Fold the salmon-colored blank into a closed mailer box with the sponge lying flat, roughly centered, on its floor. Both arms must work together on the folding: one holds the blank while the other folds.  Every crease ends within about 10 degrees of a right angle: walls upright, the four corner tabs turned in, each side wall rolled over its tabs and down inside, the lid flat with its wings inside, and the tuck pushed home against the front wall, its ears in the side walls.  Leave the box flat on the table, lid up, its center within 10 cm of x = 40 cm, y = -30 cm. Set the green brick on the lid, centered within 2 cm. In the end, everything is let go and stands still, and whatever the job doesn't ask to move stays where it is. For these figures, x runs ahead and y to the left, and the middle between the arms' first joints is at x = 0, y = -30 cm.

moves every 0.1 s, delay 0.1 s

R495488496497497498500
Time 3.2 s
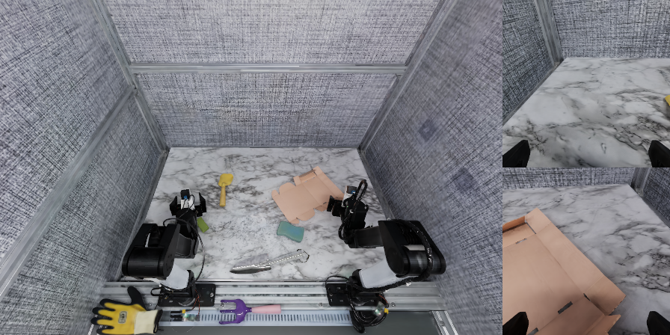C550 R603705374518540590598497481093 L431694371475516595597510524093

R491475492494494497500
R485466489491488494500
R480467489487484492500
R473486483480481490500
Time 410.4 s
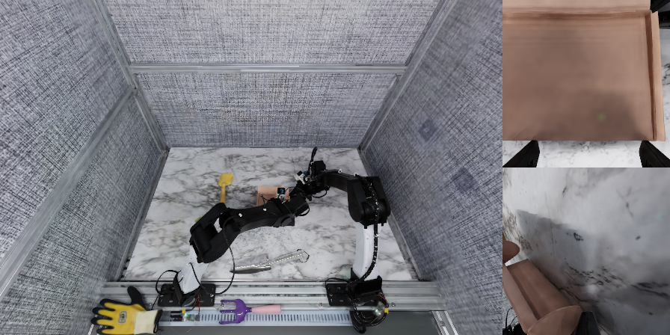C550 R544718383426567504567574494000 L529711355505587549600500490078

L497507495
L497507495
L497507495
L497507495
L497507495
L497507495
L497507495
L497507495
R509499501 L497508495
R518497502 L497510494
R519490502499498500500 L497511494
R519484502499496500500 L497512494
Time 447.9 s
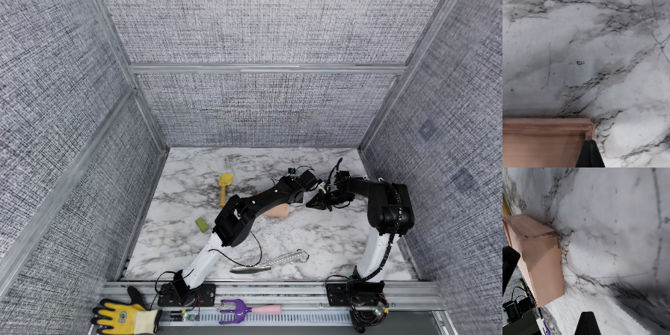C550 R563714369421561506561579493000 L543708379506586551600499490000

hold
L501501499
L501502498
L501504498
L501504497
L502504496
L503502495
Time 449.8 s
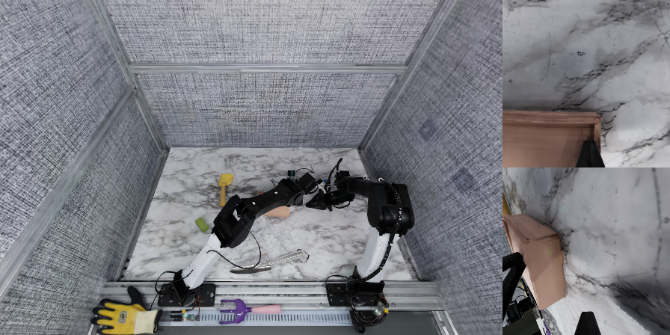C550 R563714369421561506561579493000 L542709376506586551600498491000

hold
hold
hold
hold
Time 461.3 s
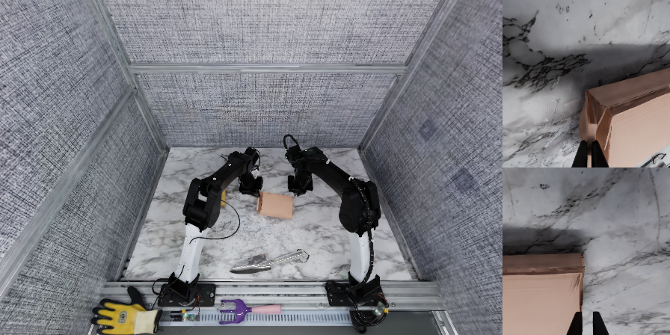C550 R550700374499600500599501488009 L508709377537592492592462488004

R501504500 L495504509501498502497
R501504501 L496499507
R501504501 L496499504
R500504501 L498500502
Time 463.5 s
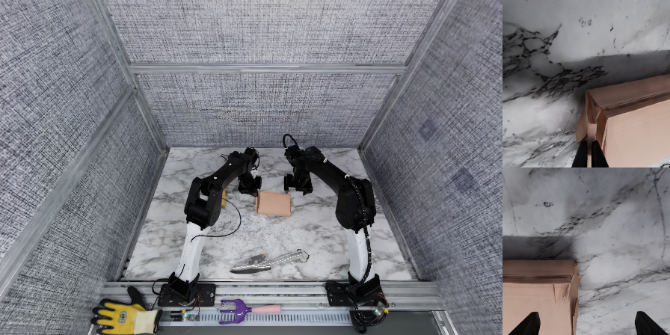C550 R550703379498600501600502490075 L506710380536593493593464490004

R498509497498500502500
R498507497497500502500
R498506497497500502500
R498506497497500502500
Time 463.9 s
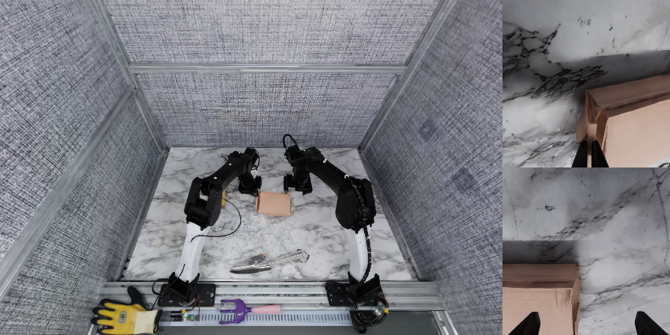C550 R549704379498600501600502490075 L506710379536593493593464490004

R498505497
R499503497
R499503498
R500502498
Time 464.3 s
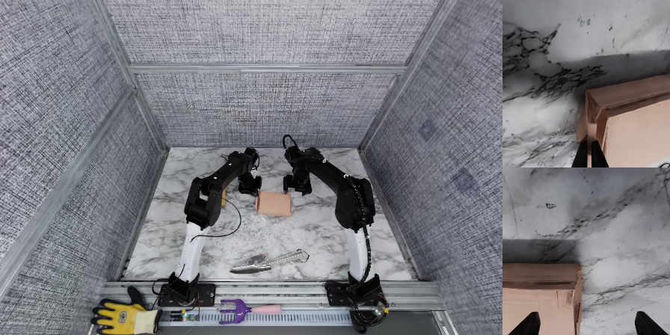C550 R549705379496600500599504490075 L506710379536593493593464490004

R500502498
R501502498
R501501499
hold
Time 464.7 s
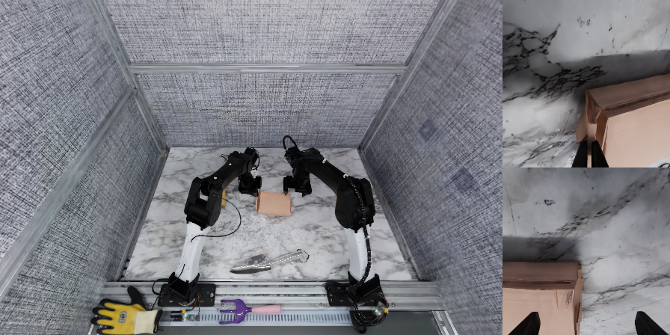C550 R549706378496600499599504490075 L506710380536593493593464490004

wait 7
R500502501
R500505501
R500508501
R500511499
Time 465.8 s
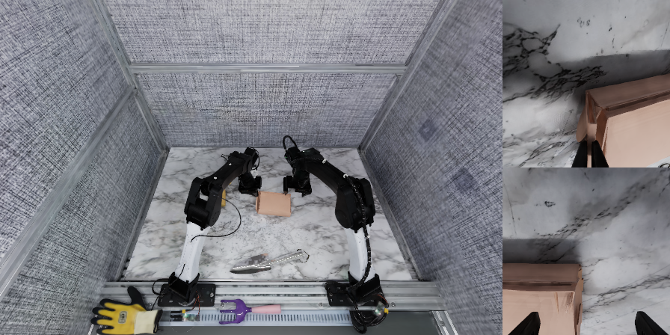C550 R549706378496600499599504490075 L506710380536593493593464490004

R501510499
R500509500
R500508500
R500509500
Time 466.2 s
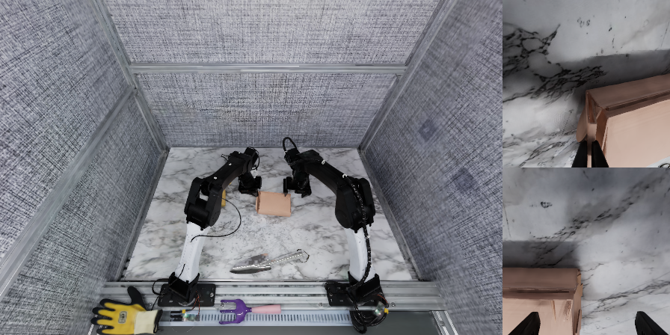C550 R549708378496600500599504490075 L506710380536593493593464490004

R501508498
R501506499
R501504499
R501504499
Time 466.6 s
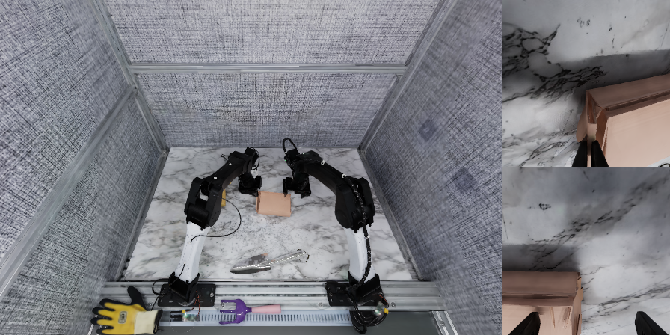C550 R549709378496600500599504490075 L506710380536593493593464490004

R500504498
R500504498
R501503498
R500502499
R500501499
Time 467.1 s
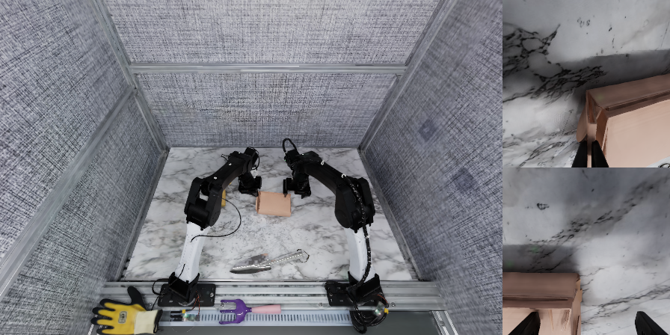C550 R549710378496600499599504490075 L506710380536593493593464490004

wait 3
R500501500
R500502500
R500503500
R500505500
R500504499
R500504499
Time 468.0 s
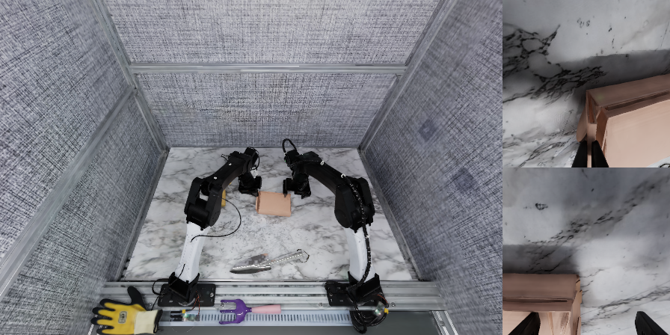C550 R549711378496600499599504490075 L507710380536593493593464490004

R500504499
R501504499
R500503499
R500503499
R501503499
R501503500
R501503500
R501503500
R501503500
R501503499
R501503499
R501503499500500499494
R501503500500500499494
R502503500
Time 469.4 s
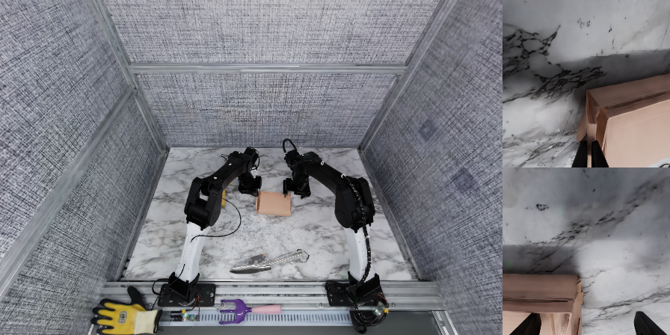C550 R549711378494600499599506490070 L507710380536593493593463490004

R504502500
R504502499
R503502499
R503502499500500498494
R504502499500500498494
R505502499
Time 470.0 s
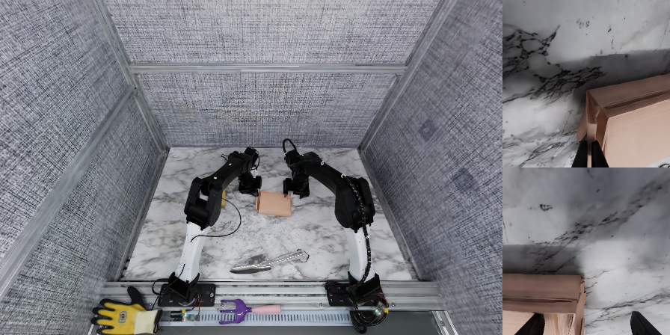C550 R548711378493600500599507490065 L507710380536593493592463490004

R505502499500500497500
R505502499500500497500
R505502499500500497500
R505502499500500497493
R505502499500500497493
R506502499500500496500
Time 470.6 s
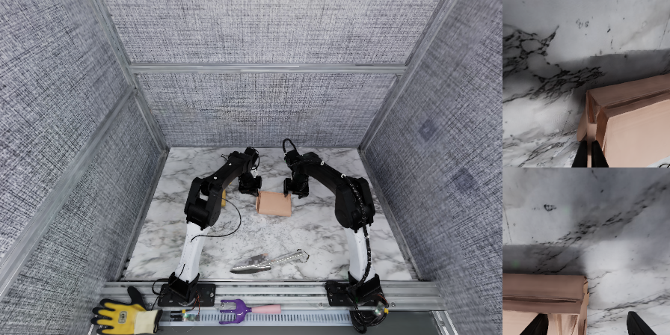C550 R547711379492600500599508490058 L507710380536593493592463490004

R507502498499500496500
R507502498499500496500
R507502498499501496500
R507502498499500496493
R507502498499500496493
R507502498499500496500
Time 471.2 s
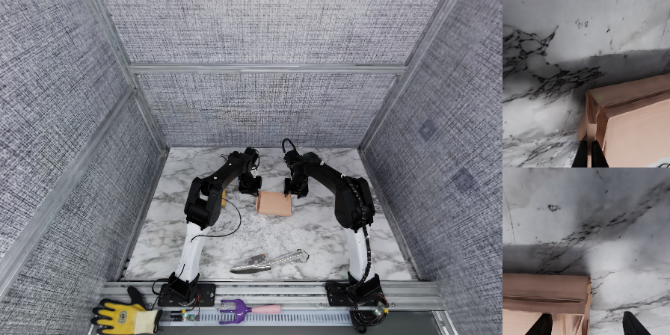C550 R547711379492600500599508491052 L507710380537593493592463490004

R509502497499501495500
R509502497499501495500
R509502498499501495500
R509502498499501495500
R508502498499501496500
R508502499500501496500
R507502499500501496500
R507502499499501496500
R508502498499501496500
R508502498499501496500
R507502499499501496500
R507502499500501496500
R507502499499501496500
R507502499499501496500
R507502499500501496500
R507502499500500496500
R507502499499501496500
R507502498499501496500
R507501499499501496495
R507501499500501496495
R508501499499501496493
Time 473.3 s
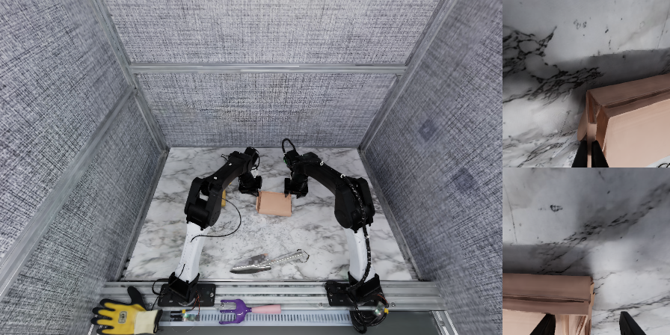C550 R547711379492600501599508491048 L507710380537593493592463489004

R508501499499501496495
R508501498499501496500
R509501498499501496500
R509501498499501496500
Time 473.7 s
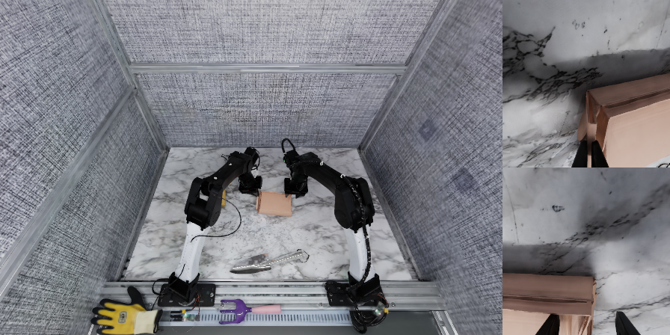C550 R547711379492600501599508491044 L507710380537593493592463489004

R508501498499501496500
R508501498499501496495
R508501498499501497495
R508501498499501497500
R507501498499501497500
R507501498499501497500
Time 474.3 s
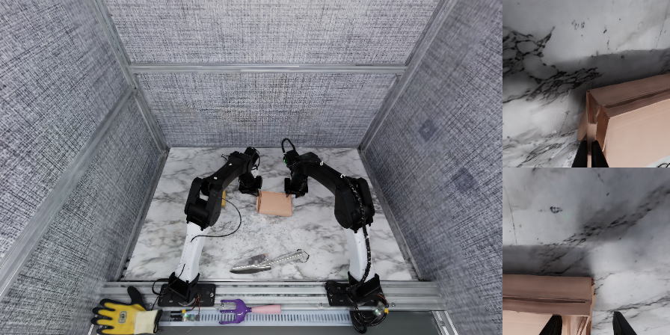C550 R547711379493600501599507491040 L507710380537593493592462489004

R507501498499501497500
R506501498499501497500
R506501498499501497500
R506501498499501497500
R506501498
R506501498
R506501498
R506501498
R506501498
R506501498
R506501498
R506501498
R506501498
R506501498
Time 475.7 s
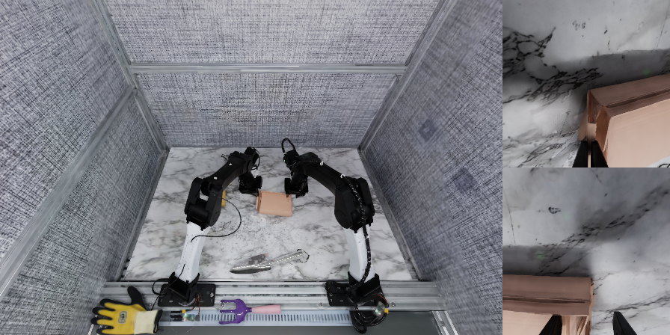C550 R547711379494600501599507491040 L507710380537593494592463489003

R506501497
R506501497
R506501498499501498495
R506501497499500498495
R506501497
R506501497
R506501497
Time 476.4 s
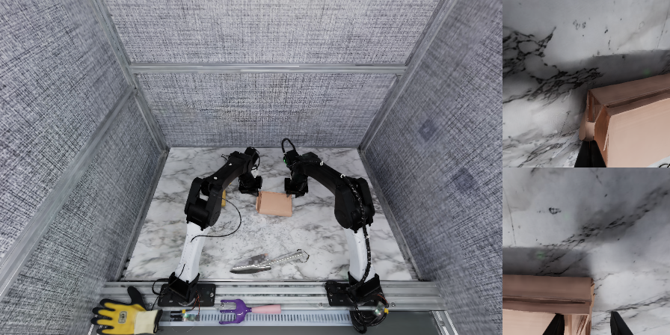C550 R547711379494600501599507491036 L507710380537593493592463489001

R506501497
R506501497498501498494
R506501497498501498494
R506502497
R505502497
R505501497
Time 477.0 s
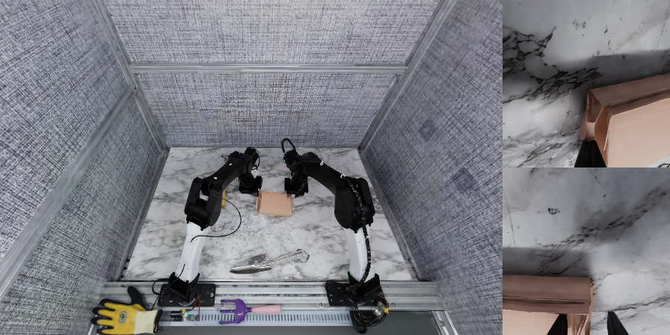C550 R547711379494600502599506491031 L507710380537593493592463489001

R505502497
R505502497498501498494
R505501497498501498494
R505502497
R504502497
R504502497
